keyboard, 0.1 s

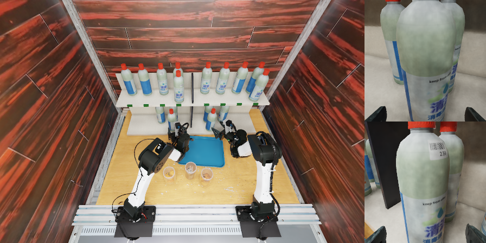R 229 797 607, -62 1 78, 78 1 62, 80. L -59 802 596, -35 8 93, 94 2 35, 80. Camera 902, -1 78 63, 100 1 0

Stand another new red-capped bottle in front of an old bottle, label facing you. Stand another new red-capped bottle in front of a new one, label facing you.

R> a7 f2 w7 L> a3 f4 w8 i1
